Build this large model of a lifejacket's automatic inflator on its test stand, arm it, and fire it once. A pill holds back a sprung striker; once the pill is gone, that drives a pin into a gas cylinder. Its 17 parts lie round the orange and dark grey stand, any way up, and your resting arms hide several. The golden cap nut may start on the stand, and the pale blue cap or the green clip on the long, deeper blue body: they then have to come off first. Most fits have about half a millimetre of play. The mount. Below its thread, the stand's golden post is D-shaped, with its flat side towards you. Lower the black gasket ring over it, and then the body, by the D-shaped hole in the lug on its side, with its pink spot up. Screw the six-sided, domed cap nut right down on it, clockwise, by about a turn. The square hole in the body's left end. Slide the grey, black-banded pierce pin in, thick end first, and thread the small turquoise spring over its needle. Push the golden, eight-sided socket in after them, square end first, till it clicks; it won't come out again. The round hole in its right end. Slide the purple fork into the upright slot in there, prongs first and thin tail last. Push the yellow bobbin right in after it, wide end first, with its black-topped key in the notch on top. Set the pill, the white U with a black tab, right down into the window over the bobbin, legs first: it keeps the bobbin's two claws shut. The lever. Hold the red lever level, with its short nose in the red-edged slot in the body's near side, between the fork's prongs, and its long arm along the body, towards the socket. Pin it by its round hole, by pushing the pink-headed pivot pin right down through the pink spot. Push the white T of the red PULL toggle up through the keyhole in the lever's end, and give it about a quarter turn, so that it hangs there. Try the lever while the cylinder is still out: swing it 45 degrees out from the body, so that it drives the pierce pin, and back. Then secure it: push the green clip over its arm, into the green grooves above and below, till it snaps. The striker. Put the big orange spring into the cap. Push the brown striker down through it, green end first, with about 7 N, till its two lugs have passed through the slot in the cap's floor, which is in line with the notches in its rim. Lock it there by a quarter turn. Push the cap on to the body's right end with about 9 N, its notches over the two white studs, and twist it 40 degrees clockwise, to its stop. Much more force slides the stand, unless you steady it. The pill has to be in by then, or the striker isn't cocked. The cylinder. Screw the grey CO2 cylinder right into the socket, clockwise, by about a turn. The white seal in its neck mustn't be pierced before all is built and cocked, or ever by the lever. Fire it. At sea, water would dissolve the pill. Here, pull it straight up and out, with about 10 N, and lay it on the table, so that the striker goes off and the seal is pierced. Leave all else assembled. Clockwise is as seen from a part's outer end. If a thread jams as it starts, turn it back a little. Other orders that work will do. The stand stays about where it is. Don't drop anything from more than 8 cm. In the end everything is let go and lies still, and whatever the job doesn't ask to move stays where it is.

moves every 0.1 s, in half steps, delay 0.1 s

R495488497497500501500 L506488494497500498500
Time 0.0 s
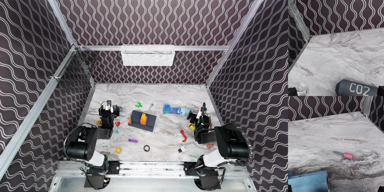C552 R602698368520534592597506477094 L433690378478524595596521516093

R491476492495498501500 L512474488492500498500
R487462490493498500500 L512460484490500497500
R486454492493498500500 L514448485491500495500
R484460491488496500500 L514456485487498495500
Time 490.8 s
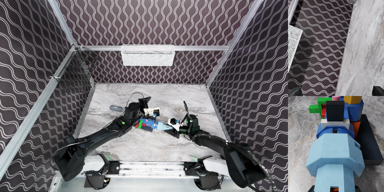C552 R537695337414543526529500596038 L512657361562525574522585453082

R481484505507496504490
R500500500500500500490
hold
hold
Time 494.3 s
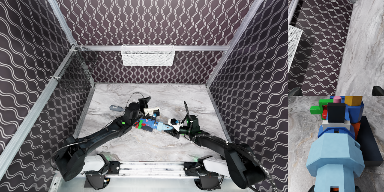C552 R537694337413542526529499596038 L512657361562525574522585453082

R472482509507496504490
R471480511507494504490
R471480511507494504490
R471480511507494504490
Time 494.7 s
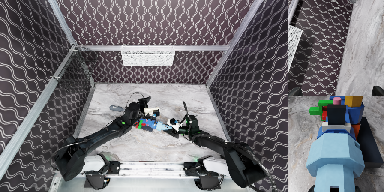C552 R536694337413542527529499596038 L512657361562525574522585453082

R471478511507494504490
R472478509505494503490
R474478508505494503490
R474478508505494503490
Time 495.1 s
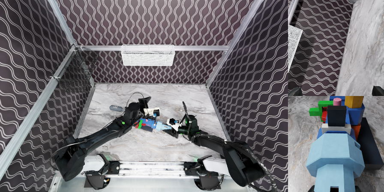C552 R535694338413542527529498596038 L512657361562525574522585453082

R476478509504494505490
R476478509504494505490
R474478508504494505490
R474478508505494503490
R476478509505494503490
R477476512507494504490
R479476513507494504490
R479476513507494504490
R479476513507494504490
R479476513507494504490
R479476513507494504490
R479476513507494504490
R479476513507494504490
R479476513507494504490
R479476513507494504490
R479476513507496504490
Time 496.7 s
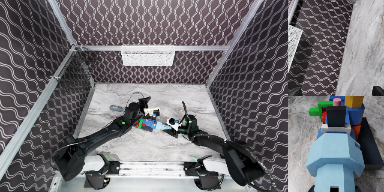C552 R535694338413542527529499596038 L512657361562525574522585453082

R479476513507496504490
R474472513509494505490
R470468515509494505490
R470468515509494505490
R473470514509494505490
R473470514509494505490
R474470513509494505490
R473470514509494505490
R474470513509494505490
R476470514509494505490
R476470514509494505490
R476470514509494505490
R476470514509494505490
R473466514510494506490
R470464515512494507490
R470464515512494507490
R470464515512494507490
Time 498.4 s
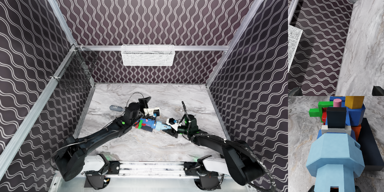C552 R534694338413542526529499596038 L512657361562525574522585453082

R472464516512494507490
R473464514512494507490
R473464514512492507490
R473464514512492507490
R473464514512492507490
R473464514512492507490
R473464514512492507490
R473464514512492507490
R472464516513494505490
R472464516513494505490
R472464516513494505490
R472464516513494505490
R473464514513494505490
R473464514513494505490
R473464514512494507490
R473464514512494507490
R473464514513494505490
R473464514513494505490
R475464515512494507490
R473464514512494507490
R476466516504494509490
R477468519496494511490
R478468517487494513490
R479470516479494516490
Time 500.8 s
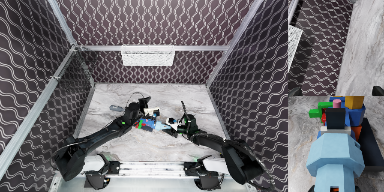C552 R534694338412542524528503596038 L512657361562525574522585453082

R482470515476496516490
R482472515473496514490
R482474515470496515490
R483476513469496514490
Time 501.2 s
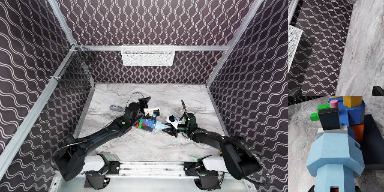C552 R534695338410540518527519594038 L512657361562525574522585453082

R486478512469496514490
R487482511467496513490
R487484511465496512490
R488486509465498512490
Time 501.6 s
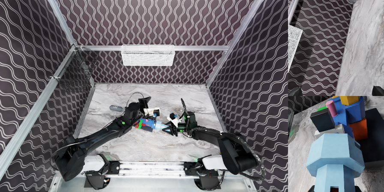C552 R534695338408537511525537589038 L512657361562525574522585453082

R489488507463498511490
R490490508463498511490
R491490507461498512490
R491492507461498512490
